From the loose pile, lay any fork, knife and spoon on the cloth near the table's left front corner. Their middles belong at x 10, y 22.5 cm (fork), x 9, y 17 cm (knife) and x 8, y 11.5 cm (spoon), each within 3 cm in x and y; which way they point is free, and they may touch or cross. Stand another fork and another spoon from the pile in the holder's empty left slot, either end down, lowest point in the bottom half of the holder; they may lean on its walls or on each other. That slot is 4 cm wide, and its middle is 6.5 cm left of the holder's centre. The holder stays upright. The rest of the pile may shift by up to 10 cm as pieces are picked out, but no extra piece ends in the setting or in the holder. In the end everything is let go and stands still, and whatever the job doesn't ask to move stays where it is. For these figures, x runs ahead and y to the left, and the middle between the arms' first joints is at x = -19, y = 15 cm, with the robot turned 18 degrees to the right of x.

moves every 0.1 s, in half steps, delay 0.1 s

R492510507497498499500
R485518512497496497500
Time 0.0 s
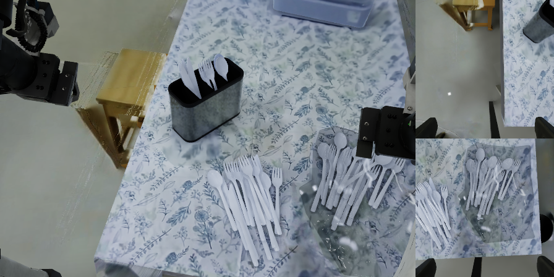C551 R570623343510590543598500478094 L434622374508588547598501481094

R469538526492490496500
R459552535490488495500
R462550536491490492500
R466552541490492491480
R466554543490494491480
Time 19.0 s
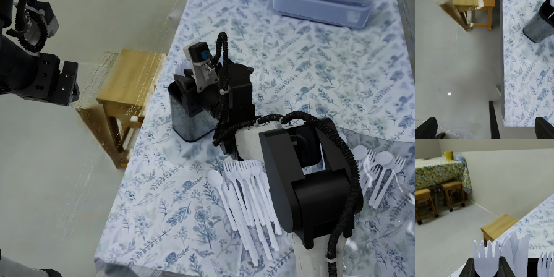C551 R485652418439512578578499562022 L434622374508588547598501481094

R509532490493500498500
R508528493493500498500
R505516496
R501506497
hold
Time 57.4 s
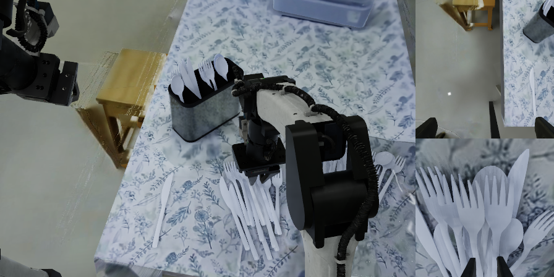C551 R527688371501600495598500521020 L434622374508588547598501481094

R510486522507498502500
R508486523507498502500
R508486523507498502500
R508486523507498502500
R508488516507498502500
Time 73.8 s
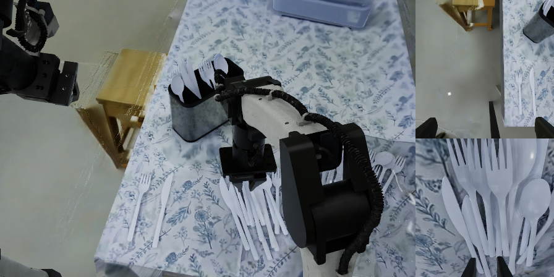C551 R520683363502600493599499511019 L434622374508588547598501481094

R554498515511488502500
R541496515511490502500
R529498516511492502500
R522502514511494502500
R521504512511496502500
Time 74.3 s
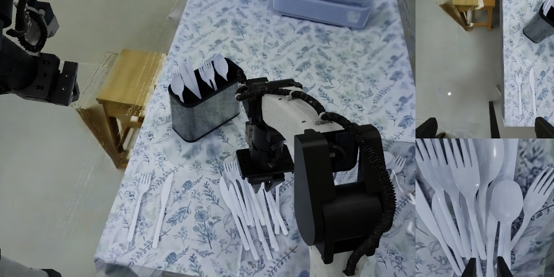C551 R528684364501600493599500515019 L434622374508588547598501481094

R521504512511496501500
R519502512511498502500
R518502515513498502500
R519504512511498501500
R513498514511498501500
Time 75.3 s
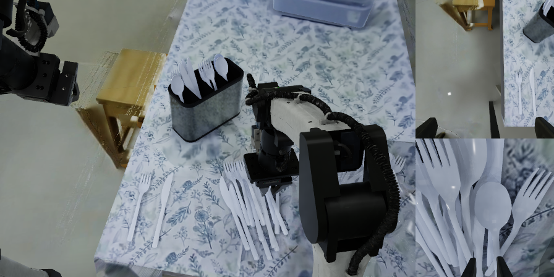C551 R532687364501600494599500517019 L434622374508588547598501481094

R508494510509500501500
R505494509506500500500
R503496508
hold
hold
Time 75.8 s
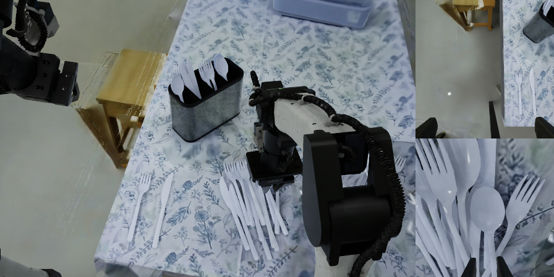C551 R533686365500600498599500517019 L434622374508588547598501481094

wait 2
R502506499500494500500
R503512501500488500500
R504520501500486500500
R506522500500486500500
R508524499498488501500
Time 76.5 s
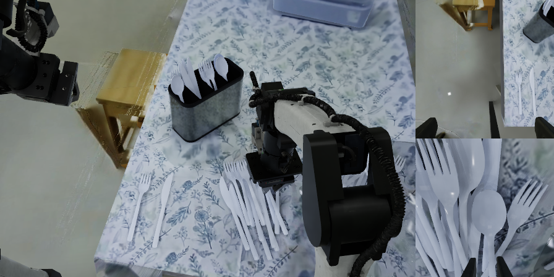C551 R533687366500600499598500521019 L434622374508588547598501481094

R507524502498492501500
R503526501
R502532499
R501530496
R501526497
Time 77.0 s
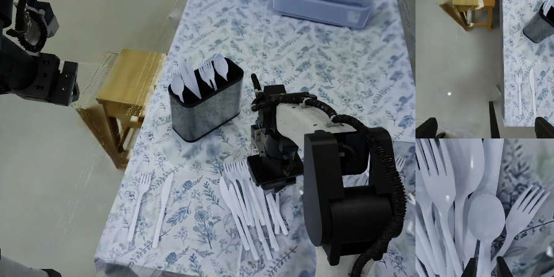C551 R533689366500600501597500526019 L434622374508588547598501481094

R501524496
R502522495
R502522493493500498500
R502522493493500498500
R502522493493500498500
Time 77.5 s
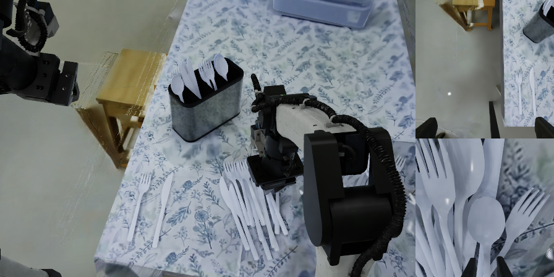C551 R533690367500600501597500526019 L434622374508588547598501481094

R502520493
R501514496
R499504498
hold
hold
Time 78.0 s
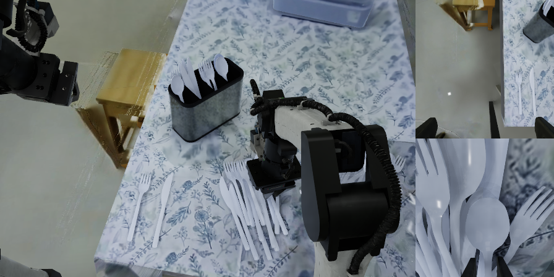C551 R534692366500600498597500526019 L434622374508588547598501481094

R500500500500500500481
R500500500500500500481
R500500500500500500493
R500500500500500500493
R500500500500500500493
R500490500
R500480500
R500466500
R500452500
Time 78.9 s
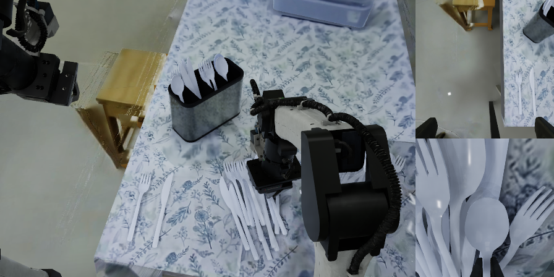C551 R534692365500600498597500526007 L434622374508588547598501481094

R499442503
R499438503
R500444500
R501450496
R499454498
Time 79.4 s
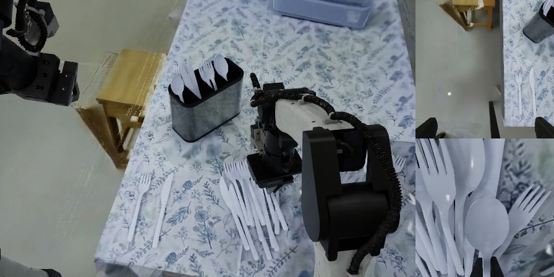C551 R534688366501600497597500526007 L434622374508588547598501481094

R500458500
R499460503
R499460503507500502493
R499460503507500502493
R499462503506500500493
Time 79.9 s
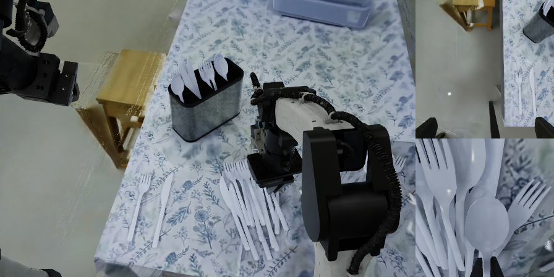C551 R534688365501600496597500526007 L434622374508588547598501481094

R499464504506500500493
R499474504
R500488500
hold
hold
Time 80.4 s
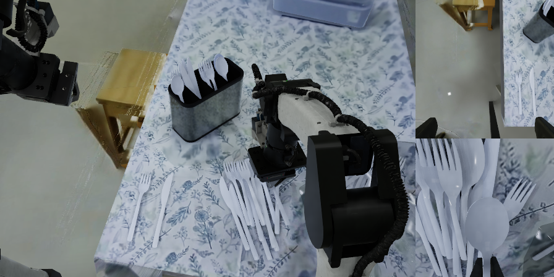C551 R534683366500600499596500526007 L434622374508588547598501481094

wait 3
R482504498500504500493
R467504497500510500493
R442504492500518500493
R418504488500524500493
R420504489500524500493
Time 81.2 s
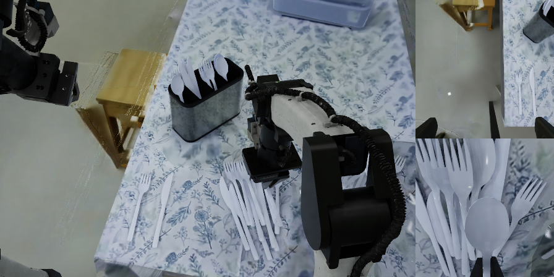C551 R529683365500600498597500523007 L434622374508588547598501481094

R418506490500530500493
R419506492500534500493
R413508492500536500493
R408512489498536501493
R409520487494536500493
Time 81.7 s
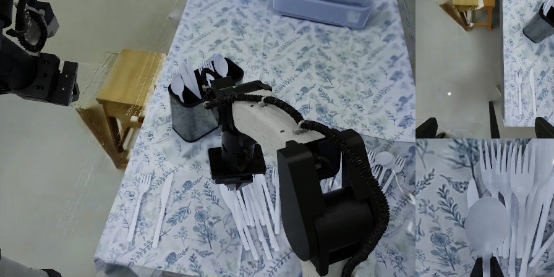C551 R512680363500600502599500510007 L434622374508588547598501481094

R414526485491536499493
R423536484490534497493
R435540484490530497493
R447542487492526496493
R464540489492520496493
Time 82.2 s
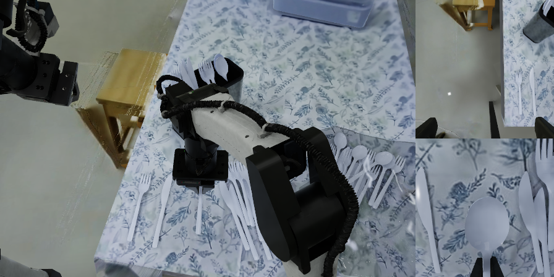C551 R497681362499600502600501496007 L434622374508588547598501481094

R474542492493514498493
R480544496495510498493
R481548500496508499493
R479548501
R479550501
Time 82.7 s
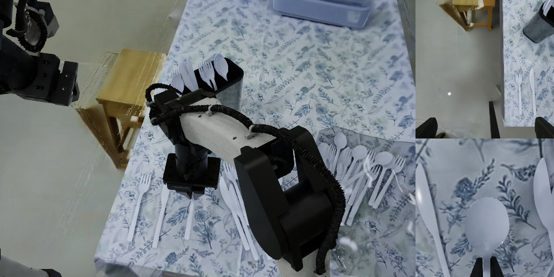C551 R493684360500600500599500488007 L434622374508588547598501481094

R480550498
R484550497
R487550494
R491550492495500498493
R492550490494500496493
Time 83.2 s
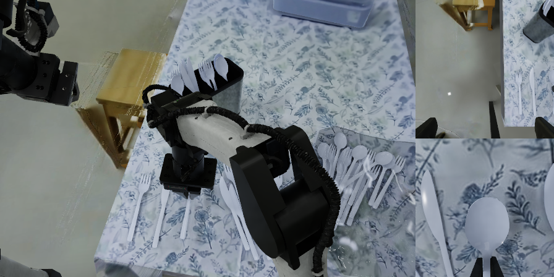C551 R491686361499600501599501487007 L434622374508588547598501481094

R494548489492500496493
R496546489492502496493
R497544491492502496514
R497544491492502496513
R497544491494502496511
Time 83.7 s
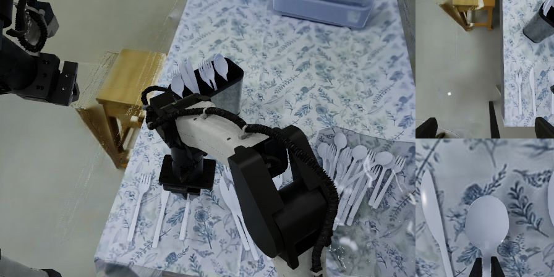C551 R490687361499600501599501487009 L434622374508588547598501481094

R497538491495500498500
R497522492
R496506501
R497498503
hold
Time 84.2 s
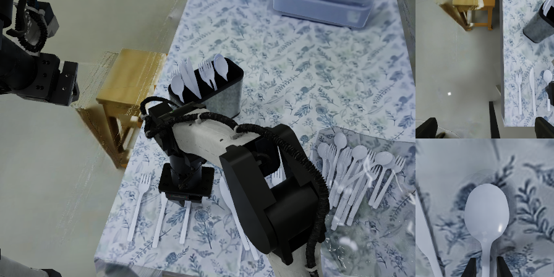C551 R490692360501600499599499487019 L434622374508588547598501481094

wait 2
R500478500
R500458500
R507434496
R512414492
R538414476
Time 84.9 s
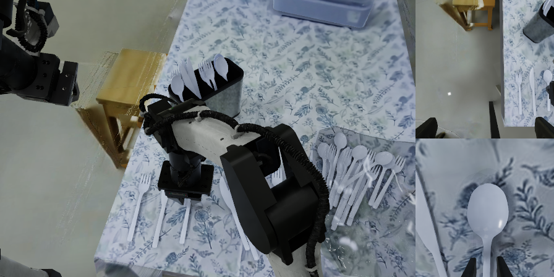C551 R490690360501600498599498487019 L434622374508588547598501481094

R562416464
R568424458
R583438452
R587450451
R590454448
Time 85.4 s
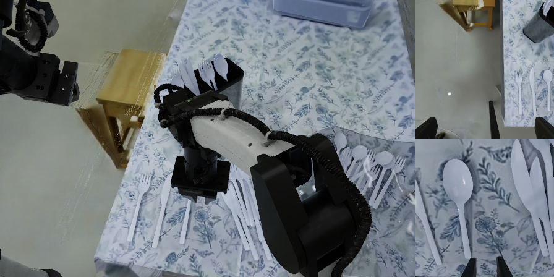C551 R499680354501600499599499486019 L434622374508588547598501481094

R570458459
R565458463
R561462462
R564466459
R558464461
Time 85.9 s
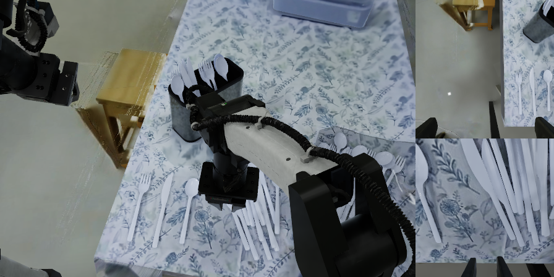C551 R509676349501600499599499485019 L434622374508588547598501481094

R550468466
R535474473
R532478476
R530478477
R532478476
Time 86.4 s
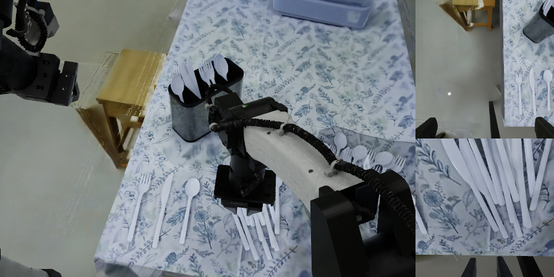C551 R516673345501600499599499486019 L434622374508588547598501481094

R531476474
R531476474
R531476474
R528478478
R523480480
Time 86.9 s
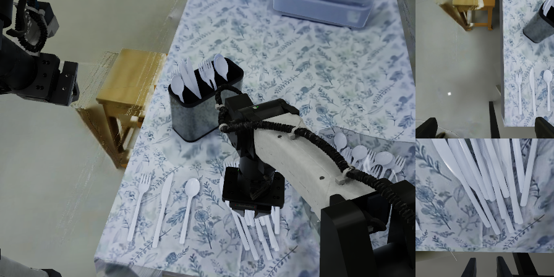C551 R520672343500600499599499486019 L434622374508588547598501481094

R519484481
R518484483
R516484484
R516482486
R514482487
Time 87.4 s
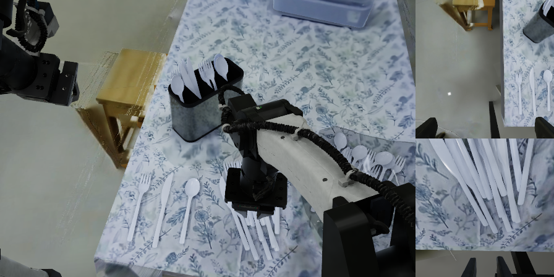C551 R520672342501600499599499487019 L434622374508588547598501481094

R513486487
R508492491
R504498494
hold
hold
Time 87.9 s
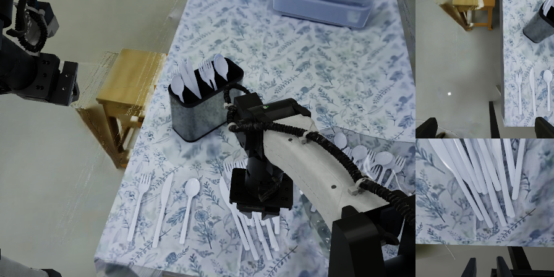C551 R522669341501600499599499487019 L434622374508588547598501481094

hold
hold
hold
hold
hold
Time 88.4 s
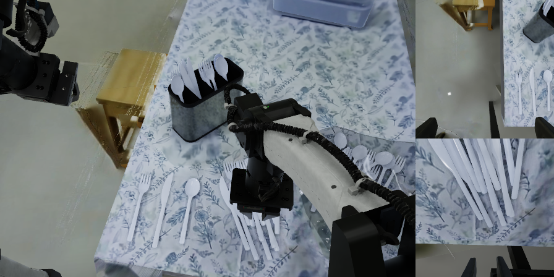C551 R522669340501600499599499487019 L434622374508588547598501481094

hold
hold
hold
hold
hold
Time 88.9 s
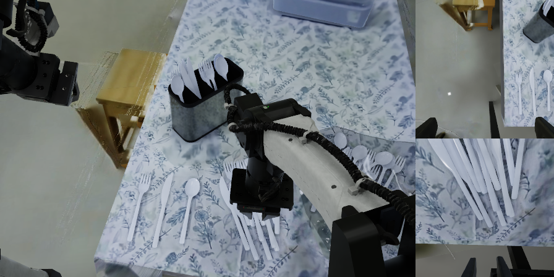C551 R522669340501600499599499487019 L434622374508588547598501481094

hold
hold
hold
hold
hold
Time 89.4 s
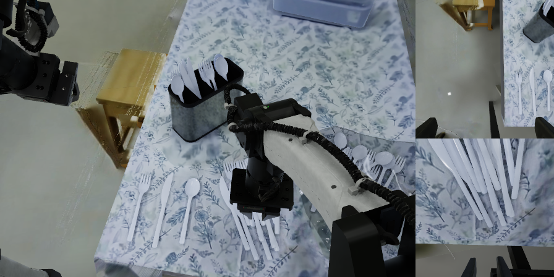C551 R522669340501600499599499487019 L434622374508588547598501481094

done
